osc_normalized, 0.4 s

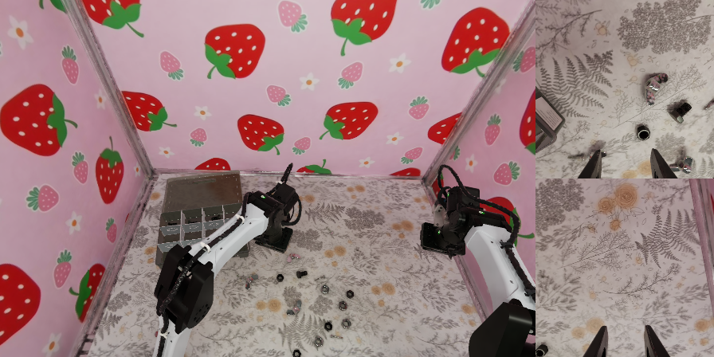R 357 -394 161, 31 -8 -95, -25 -97 0, 32. L 366 44 114, 14 -12 -98, -37 -93 6, 41. Camera -55 53 890, 67 2 -75, 3 -100 0

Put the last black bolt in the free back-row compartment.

[0.000, 0.000, 0.000, 0.000, 0.000, 0.000, 0.34, -0.220, -0.326, -0.153, 0.149, -0.004, -1.000, 0.12]
